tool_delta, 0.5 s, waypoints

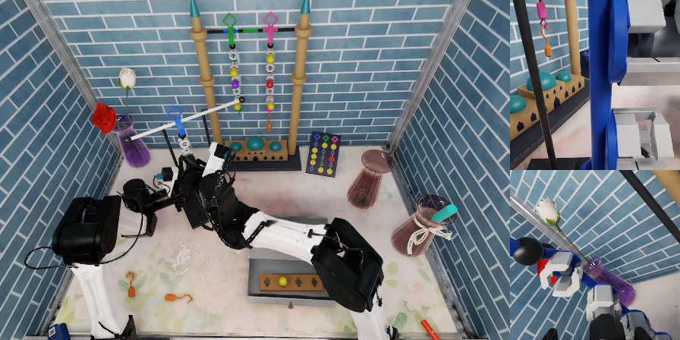R -189 535 491, -50 -3 87, 60 71 37, 49. L -212 703 542, 88 1 47, 47 1 -88, 20. Camera 847, -2 76 65, 100 3 0

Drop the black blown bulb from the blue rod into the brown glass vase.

R497505507498498501491 L500500500500500500491
